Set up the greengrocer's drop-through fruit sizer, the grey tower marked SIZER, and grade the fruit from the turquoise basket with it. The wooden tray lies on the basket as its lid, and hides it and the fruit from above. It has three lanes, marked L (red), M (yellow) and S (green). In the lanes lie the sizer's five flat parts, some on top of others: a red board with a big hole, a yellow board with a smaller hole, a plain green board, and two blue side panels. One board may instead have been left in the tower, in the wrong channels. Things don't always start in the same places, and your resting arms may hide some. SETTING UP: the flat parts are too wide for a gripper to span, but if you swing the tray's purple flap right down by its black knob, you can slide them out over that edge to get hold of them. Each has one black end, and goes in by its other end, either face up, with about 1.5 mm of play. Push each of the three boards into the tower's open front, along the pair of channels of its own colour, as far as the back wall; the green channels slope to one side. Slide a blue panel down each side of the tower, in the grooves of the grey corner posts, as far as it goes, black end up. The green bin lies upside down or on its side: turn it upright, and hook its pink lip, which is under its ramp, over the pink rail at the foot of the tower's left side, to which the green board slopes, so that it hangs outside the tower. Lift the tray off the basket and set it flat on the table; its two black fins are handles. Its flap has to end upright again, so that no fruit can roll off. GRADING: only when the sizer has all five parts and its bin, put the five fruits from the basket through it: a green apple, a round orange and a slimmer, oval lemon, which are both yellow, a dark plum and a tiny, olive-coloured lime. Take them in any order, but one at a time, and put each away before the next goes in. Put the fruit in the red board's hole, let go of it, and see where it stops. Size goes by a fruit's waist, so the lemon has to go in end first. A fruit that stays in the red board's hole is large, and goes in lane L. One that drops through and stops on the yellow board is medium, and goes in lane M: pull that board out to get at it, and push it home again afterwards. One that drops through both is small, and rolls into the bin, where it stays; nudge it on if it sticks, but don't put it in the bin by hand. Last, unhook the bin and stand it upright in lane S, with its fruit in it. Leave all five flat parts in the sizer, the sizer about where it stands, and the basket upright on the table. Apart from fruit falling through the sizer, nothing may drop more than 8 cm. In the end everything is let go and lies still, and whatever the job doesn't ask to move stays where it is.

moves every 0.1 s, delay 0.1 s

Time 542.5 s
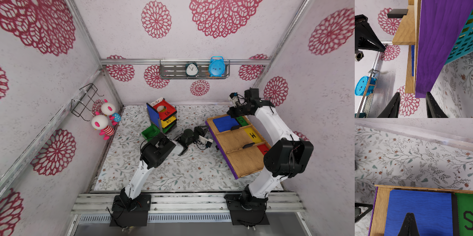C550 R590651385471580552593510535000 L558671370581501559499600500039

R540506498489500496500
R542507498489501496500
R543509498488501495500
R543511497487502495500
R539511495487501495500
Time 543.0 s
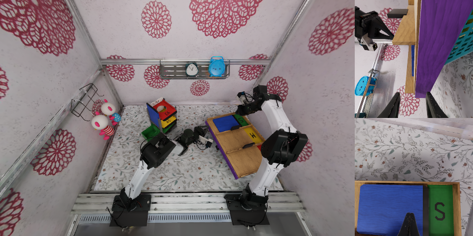C550 R607655389478587543595509531000 L558671370581501559499600500039

R528508492489501497500
R516512488489500498500
R507514488490499499500
R504515490491499499500
R504514493492499499500
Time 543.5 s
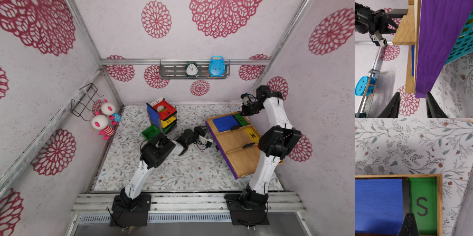C550 R616661389482593533596509527000 L558671370581501559499600500039

R503511494493499500500
R503507495495499500500
R502505494496499500500
R502505494496499500500
R503506495496499500500
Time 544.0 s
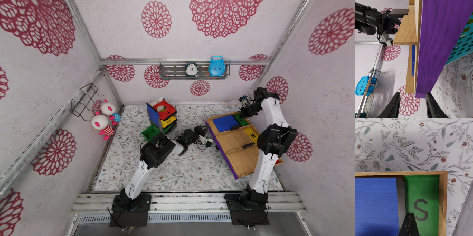C550 R616666389483595527596510527000 L558671370581500559500600500039

R503507495495499500500
R502504495496499500500
R502500495
R501496495
R501495495
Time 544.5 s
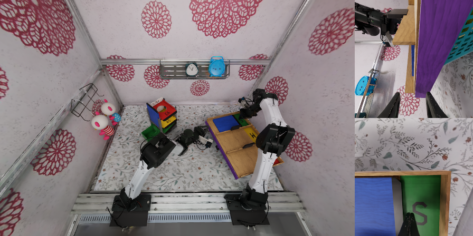C550 R617669388483596523596511527000 L558671369581501559499600500039

R501495496
R501496495
R501497496
R501499497
R501499498
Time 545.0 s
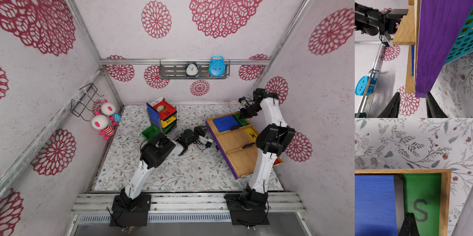C550 R617668388483596523596511528000 L558671369581501559499600500039

hold
hold
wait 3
R500506501
R501511501
R502516501501501500500
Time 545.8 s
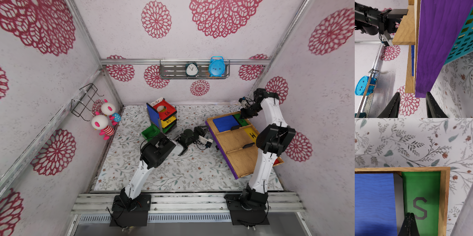C550 R617668387483596522596511527000 L558671369581501559499600500039

R502517501
R502507503503500500500
R502505503
R502505503
R502505503
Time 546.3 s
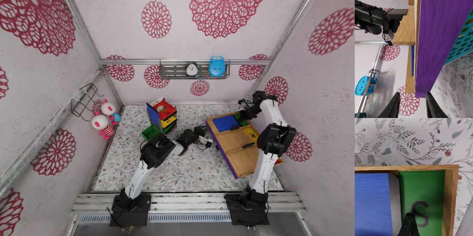C550 R617672387482596522595512527000 L558671369581501559499600500039

R496505501
R491505500
R486505498
R483505497
R477505495
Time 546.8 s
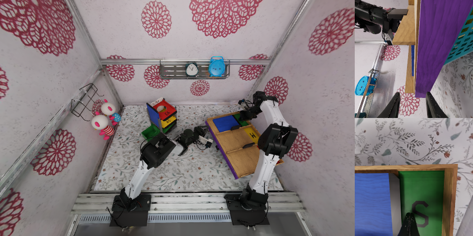C550 R617672387482595525596511527000 L558671369581501559499600500039

R470505493
R464506491
R460505489497500502500
R460505487496500503500
R459506485496500504500
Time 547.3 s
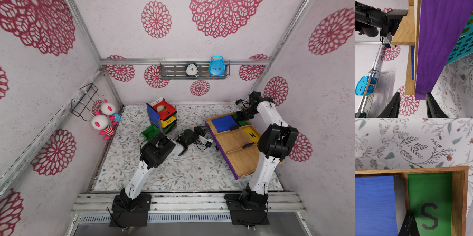C550 R613672387486595528596506527000 L558671369581501559499600500039

R467506486495500504500
R468506486495500504500
R469505486494500505500
R469506484494500505500
R471506485494499505500
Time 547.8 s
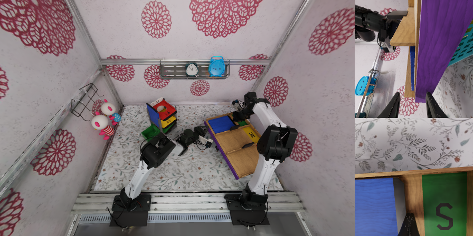C550 R606672386487595530596505526000 L558671369581501559499600500039

R471506484494499505500
R472506484494499505500
R471506483494499505500
R470506483493498505500
R470506483493498505500
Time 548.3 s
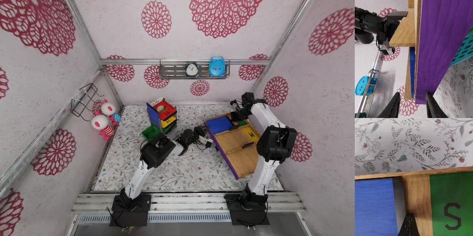C550 R603672385487595530597505526000 L558671369581501559499600500039

R473506483493498505500
R476506484493499505500
R479506484493499505500
R480506484494499505500
R480506484494498505500
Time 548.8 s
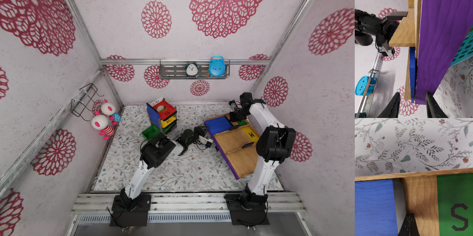C550 R600672385487595530597505526000 L558671369581501559499600500039

R480506484494498504500
R480506484493498505500
R480506484493498505500
R480506484493498505500
R479504484493498504500
R477503483493498505500
R475503482493498505500
R472503481493498504500
R473503482493498504500
